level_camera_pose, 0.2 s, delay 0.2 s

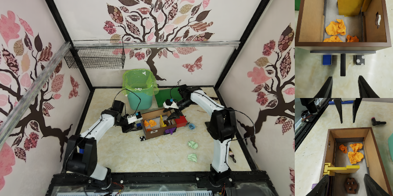R 115 723 466, -77 59 -25, -28 5 96, 59. L -95 777 415, 55 82 17, 27 1 -96, 42. Camera 889, -1 76 64, 100 1 0
R529681367423559475472505596059 L476694354555582517527501404042

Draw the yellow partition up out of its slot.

R525680368417551476472501596058
